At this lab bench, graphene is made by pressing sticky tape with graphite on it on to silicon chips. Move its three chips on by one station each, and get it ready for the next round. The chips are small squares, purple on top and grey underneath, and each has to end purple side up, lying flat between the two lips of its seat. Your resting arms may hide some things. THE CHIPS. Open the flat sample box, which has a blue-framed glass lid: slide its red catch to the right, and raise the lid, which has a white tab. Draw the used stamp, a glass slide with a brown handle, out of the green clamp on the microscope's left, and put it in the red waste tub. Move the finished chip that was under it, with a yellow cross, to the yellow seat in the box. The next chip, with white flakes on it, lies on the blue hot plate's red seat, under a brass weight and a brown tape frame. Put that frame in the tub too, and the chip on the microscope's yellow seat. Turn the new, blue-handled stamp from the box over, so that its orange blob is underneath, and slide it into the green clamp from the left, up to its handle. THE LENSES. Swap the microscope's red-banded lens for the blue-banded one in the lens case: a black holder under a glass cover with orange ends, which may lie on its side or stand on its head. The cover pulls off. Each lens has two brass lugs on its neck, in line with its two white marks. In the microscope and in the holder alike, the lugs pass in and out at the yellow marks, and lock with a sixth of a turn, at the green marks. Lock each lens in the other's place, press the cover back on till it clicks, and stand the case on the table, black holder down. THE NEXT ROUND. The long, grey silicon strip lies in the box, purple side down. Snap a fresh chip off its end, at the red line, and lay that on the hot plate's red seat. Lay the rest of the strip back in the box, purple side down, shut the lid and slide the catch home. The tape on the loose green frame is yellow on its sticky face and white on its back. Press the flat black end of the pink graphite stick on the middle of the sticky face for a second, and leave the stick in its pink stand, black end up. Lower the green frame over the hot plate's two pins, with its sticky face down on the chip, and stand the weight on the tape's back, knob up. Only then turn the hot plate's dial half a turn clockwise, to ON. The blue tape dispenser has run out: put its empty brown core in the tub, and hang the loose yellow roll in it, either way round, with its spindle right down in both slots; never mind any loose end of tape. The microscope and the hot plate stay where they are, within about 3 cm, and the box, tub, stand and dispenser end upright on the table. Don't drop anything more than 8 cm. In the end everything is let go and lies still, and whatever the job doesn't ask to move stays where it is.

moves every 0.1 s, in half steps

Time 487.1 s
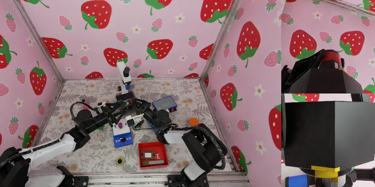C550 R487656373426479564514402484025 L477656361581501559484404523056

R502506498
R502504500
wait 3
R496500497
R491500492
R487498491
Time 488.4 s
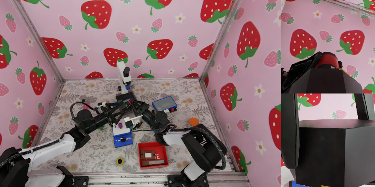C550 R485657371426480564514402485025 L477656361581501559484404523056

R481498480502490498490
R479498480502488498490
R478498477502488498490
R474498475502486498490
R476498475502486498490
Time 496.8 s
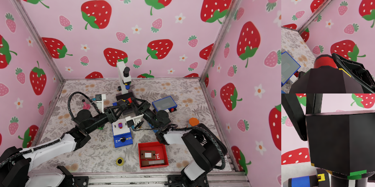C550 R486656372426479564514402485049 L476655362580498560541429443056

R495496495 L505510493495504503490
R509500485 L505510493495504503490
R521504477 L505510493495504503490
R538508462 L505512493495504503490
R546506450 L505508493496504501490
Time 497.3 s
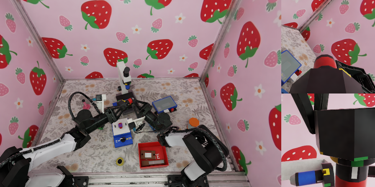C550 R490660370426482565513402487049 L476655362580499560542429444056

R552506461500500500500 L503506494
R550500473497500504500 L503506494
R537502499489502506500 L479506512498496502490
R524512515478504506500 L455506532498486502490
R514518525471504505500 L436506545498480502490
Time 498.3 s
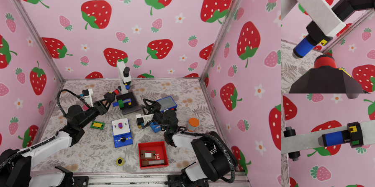C550 R502667376433498574515402510055 L459655375566499575552428454056

R533536559451520509505 L505508497
R537544560449522509505 L505508497
R541550553447522510505 L505508497
R544550549449524511500 L505508497
R547548542449524513500 L505510497
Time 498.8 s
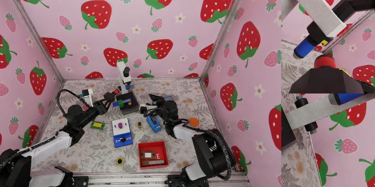C550 R511674389446519582524410537062 L459655375565499576552428454056

R548544538451526513500 L505510497
R551542532451526513506 L505508497
R552542528453528513506 L505508497
R552540524453528513505 L505508497
R553540518452530515500 L505510497
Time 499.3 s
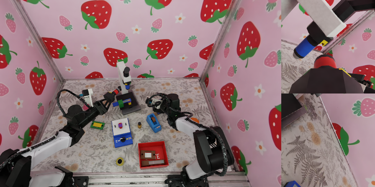C550 R522681396459539582539426555069 L459655375565499576552428454056

R555538513454530516500 L505510497
R555536509454530516500 L505510497
R556536505454532516505 L505508497
R557534501457532514505 L504508499
R556530494457534514505 L504508499
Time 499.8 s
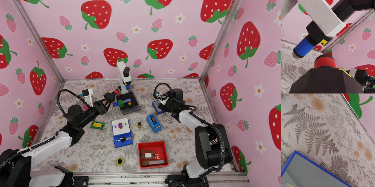C550 R534687399472557577557445561074 L459655375566499575552428454056

R557530489457534514500 L505508497
R556526484459534514500 L505508497
R557526480459536514500 L504508499
R556524474459536514506 L504508499
R554520472459536514506 L505508497
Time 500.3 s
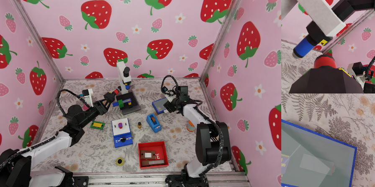C550 R546691397484573567575465556080 L459655375566499575552428454056

R553516465461538515505 L505508497
R552516463461538515500 L505508497
R551514457461538513500 L505508497
R549512454459538512500 L505508497
R548508450461540513500 L504508499
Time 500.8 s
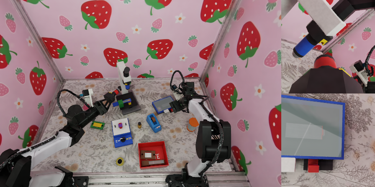C550 R558692392493585552589482542083 L459655375566499575552428454056

R547506446461540513500 L502508498
R546504442461540511500 L502504498
R544502439461540511500 L502504500
R541498435461540511500 L502504500
R537496432459540511500
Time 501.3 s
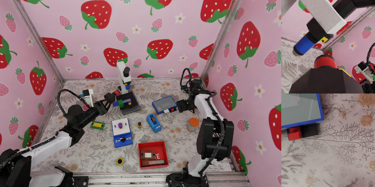C550 R568692384498594535598494519083 L459656374566500575552428454056

R536492428459542511500
R535490425460542509500
R529488422462540509500
R522488427464534507500
R516488436468530506500
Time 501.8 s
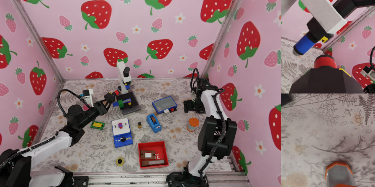C550 R576689374501599517600500494083 L459656374566500575552428454056

R507492452477518506500
R504494458479516504500
R503492462481514503500
R504490466483512503500
R504488468485512503500
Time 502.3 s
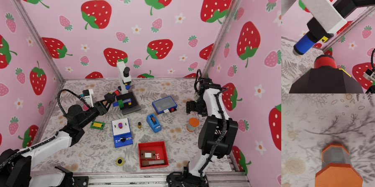C550 R578688369500600508599501484083 L459656374567500575552428454056

R504490468485510503500
R504490468485510503500
R504490468485510503500
R501492474487508502500
R498494479489504502500
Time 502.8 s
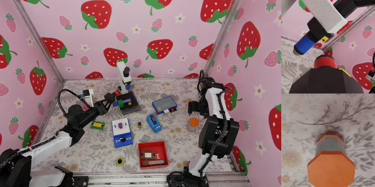C550 R579686366500600503597501477083 L459656375567500575552428454056

R495496485491502502500
R496496487494500501500
R496496487494500501500
R496494489494500501500
R496494489494500501500
R496494489494500501500
R496496489494498501500
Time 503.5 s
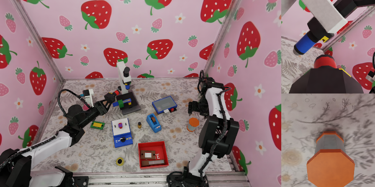C550 R579686366500600503597501476083 L459656375567500575552428454056

R494496487494498501500
R494496489494498501500
R494496489
R494496489494498501500
R494496489494498501500
R494496489494498501500
R494496489494498501500
R494496491
R497498493
R499500496
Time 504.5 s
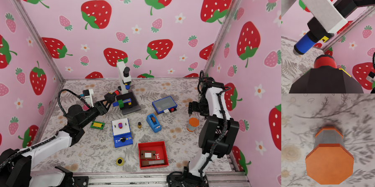C550 R579686364500600500597500476083 L459656375567500575552428454056

hold
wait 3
R496526501
R492548500
R494552501500498502500
R493552503
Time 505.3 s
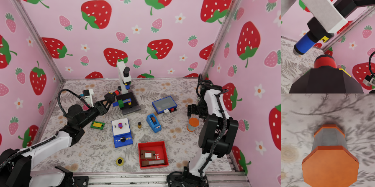C550 R579691363499600497597500477083 L459656375567500575552428454056

R496546511506498501500
R496548509
R497536507
R496530509
R495528507
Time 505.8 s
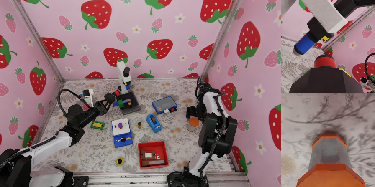C550 R579697364500600499597500477083 L459656375567500575552428454056

R495532505
R493532503
R493524503
R493524503
R493524503
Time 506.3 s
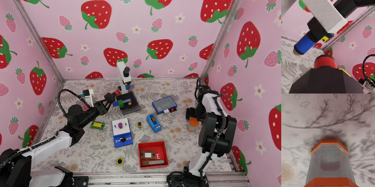C550 R579700364500600499597500477083 L459656375567500575552428454056

R494526501
R494522499
R494516501
R494512501
R492510498
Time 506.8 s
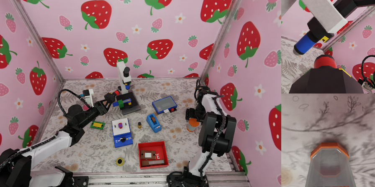C550 R579702364500600500597500477083 L459656375567500575552428454056

R492510498
R492510498
R492510498
R492510498
R492510498
R494510499
R496506499
R496504499
R496502499
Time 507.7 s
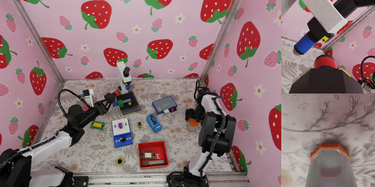C550 R579703364500600500597500477083 L459656375567500575552428454056

R496502499
hold
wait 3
R498500500500500500460
R498500500502500500460
R500500500502500500460
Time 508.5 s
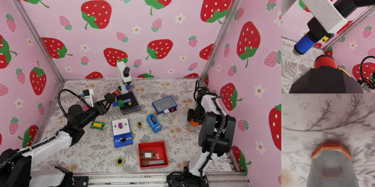C550 R579704364500600499597500477058 L459656375567500575552428454056

R500500500500500500460
R500500500500500500460
R500498500500500500460
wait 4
R500468500 L502496488515504507490
R498438500 L506492479528508512490
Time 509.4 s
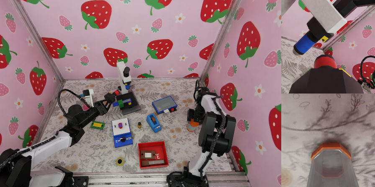C550 R579703364500600499597500477058 L459655374567499574552429452056

R500438500 L506492479528508512490
R496424499 L506496471536510515490
R490416488 L507498465541512518490
R479412484509492506490 L508498459549516522490
R473414483520482512490 L508494457553516522490
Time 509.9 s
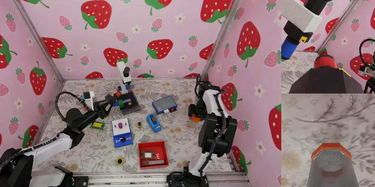C550 R577691365498600500598502479058 L461653370573490567553446435056

R460424476527474519490 L508492457555516523490
R449432478530468524490 L506490456557516523490
R439446478530462526490 L504492456557516523490
R435452479530460526490 L505492454557516523490
R434452483532460526490 L505496454557516523490
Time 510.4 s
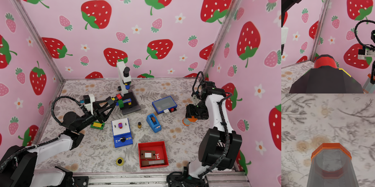C550 R568681361484597515599517501058 L463650363582480554549476416056

R434448485534460527490 L507498452557516523490
R433446487536460527490 L507502454555514523490
R432446485535460529490 L507504454553514522490
R430446484535458529490 L505504454553514522490
R429444486537458530490 L504506456550514524490
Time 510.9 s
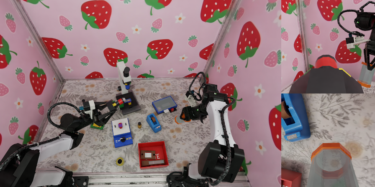C550 R557674358465590526592529527058 L465647355590475536540512409056

R430444484537458530490 L504508458550514524490
R428444482537458531490 L506508458550514524490
R426442482539458532490 L506502460551514522490
R426440482539458532490 L506498460551514522490
R426440480539458532490 L505492462553514520490
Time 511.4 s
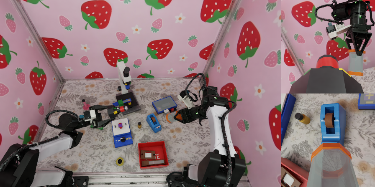C550 R546667355445577531578534553058 L467647348596479518526545414056

R426438480538458534490 L505492462553514520490
R426438480538458534490 L506496460549514522490
R427436478538458534490 L508500461547514521490
R427436476538458534490 L505506474530508516490
R429434476538460534490 L502512488514504511490
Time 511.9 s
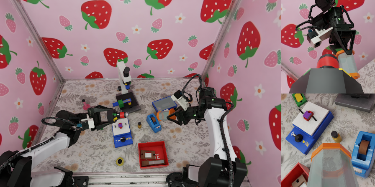C550 R534660352426562527556533576058 L468643341599485503513573433056

R430434474540460536490 L502520500498500508490
R431432477540460536490 L502516502493498505490
R433430477542460537490 L502512502493498505490
R435428477542460537490 L499510504491498502490
R437430478542462537490 L499508504491498502490
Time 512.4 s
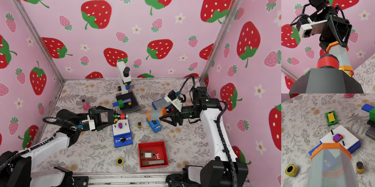C550 R522652348412544517530524592058 L468644341599487501511574434056

R437430476540462538490 L499506504491498502490
R443434479538464536490 L499506504491498502490
R451438480534468533490 L499506504492498500490
R460444484529472530490 L499506504492496500490
R474454489520480524490 L500506502492496500490
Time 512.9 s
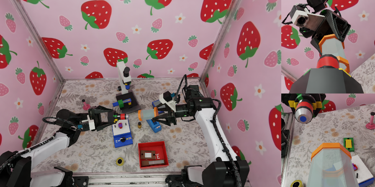C550 R513646345405529505509511599058 L469644341599487501510574434056

R477458492518482522490 L499508504491496502490
R479458492519484520490 L499508504491496502490
R480456490519484520490 L499508504491496502490
R481456490517486519490 L499506504492496500490
R481454492517486519490 L499504504492496500490
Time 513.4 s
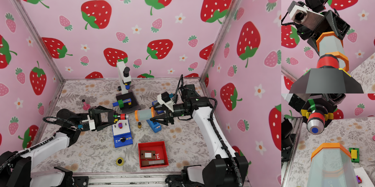C550 R509644344403524499500505600058 L469645341599487501510574434056

R481454492517486519490 L499504504492496500490
R483456493515488519490 L497504504492496500490
R491460494513490517490 L497504504492496500490
R495464495511494514490 L497504504492496500490
R497466495508494512490 L500504502492496500490
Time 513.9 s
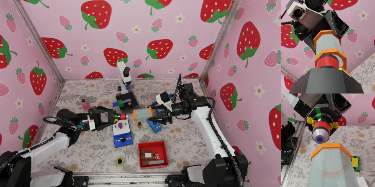C550 R507642343402520496496501600058 L469644341599487501510574434056

R497468495506496511490 L500504502492496500490
R497468493506496511490 L499506504492496500490
R497468493506496511490 L499506506492496500490
R498470491504496511490 L499508506492496500490
R498470489504496511490 L499508506492496500490
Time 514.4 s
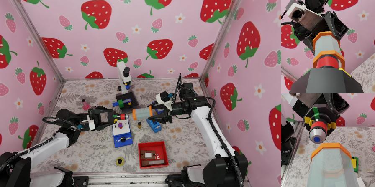C550 R507642344402520497496499600058 L468644340599487501510574434056

R498470489504496511490 L499508506492496500490
R498470489504496511490 L499508506492496500490
R498470487504494511490 L499508506492496500490
R498472487502494511490 L499508504492496500490
R498472487502494511490 L499506504492498500490
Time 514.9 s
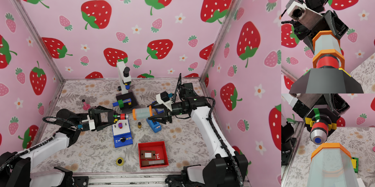C550 R507642344402520496496499600058 L468644341599487501510574433056

R498472489502496509490 L499506504494498501490
R498470491504496509490 L500506502
R498470491504496509490 L500506502
R500470492504496509490 L500504502
R500470492504496509490 L500504502
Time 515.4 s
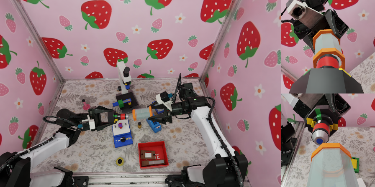C550 R507642344402520496496500600058 L468645341599488502510573432056

R500470492504496509490 L500504502
R500470492504496509490 L500504502
R499470494504496509490 L500504502
R499470494504496509490 L500504502
R499470494504496509490
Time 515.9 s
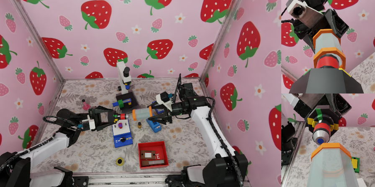C550 R507642343402520496496500600058 L469645341599488502510573432056

R499470494504496511490 L500504502
R499470494504496511490
R499470494504496511490
R499470494504496509490
R499470494504496509490
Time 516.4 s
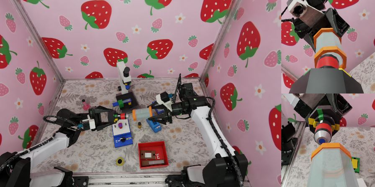C550 R507642343402520496495500600058 L469645341599488502511572432056

R499470494504498509490
R499470494504498511490
R499472494504498511490
R500472492504496509490
R502462488504496513490
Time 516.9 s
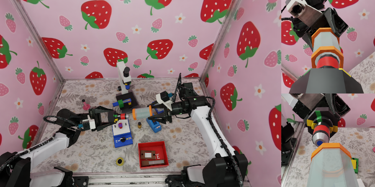C550 R507642344402520496496499600058 L468645341599488502510572431056

R505452487505496517490
R504452489507496518490
R502454488507496516490
R500464488506496511490
R500472490505498507490
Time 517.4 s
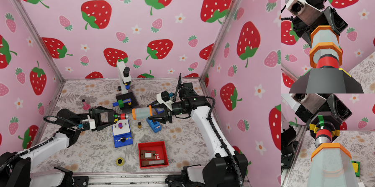C550 R507641344402517495495499600058 L468645341599488502510572431056

R500478492505498505490
R500482492
R501482494
R501482494
R502482492
R502482492
R502482492
R502482492
R502482492
R502482492
R502484492
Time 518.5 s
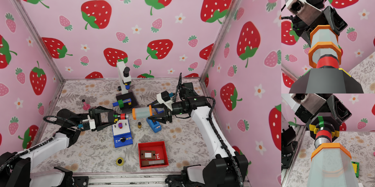C550 R507640343402517495495498600058 L468645341599488502510572431056

R501486494
R501488496
R501490496
R501490496
R501490496
R501490496
R501490496
R501490496
R501492496
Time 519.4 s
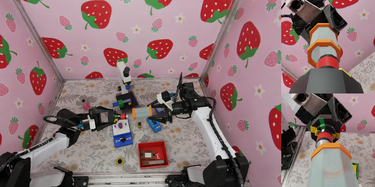C550 R507639343401517495495497600058 L468645341599488502510572431056

R501492496
R501494496
R499494496
R499494496
R500494498
R500496498
R500496498
R500496498
R500496498
R486498497
R472500497
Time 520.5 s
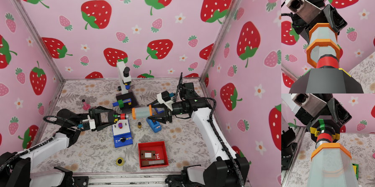C550 R506639343401516495494498600058 L468645341599488502510572431056

R462500495
R459496502
R459496514505506497490
R460500519503508496490
R472498521505510497490
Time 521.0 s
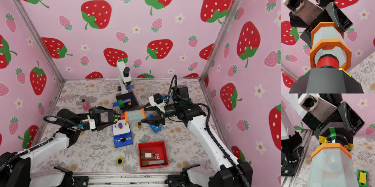C550 R499640340402515490490499600058 L468645341599488502510572431056

R476500520505510497490
R476498520506510499490
R479498516506510499490
R481500515506510499490
R482496517508510500490
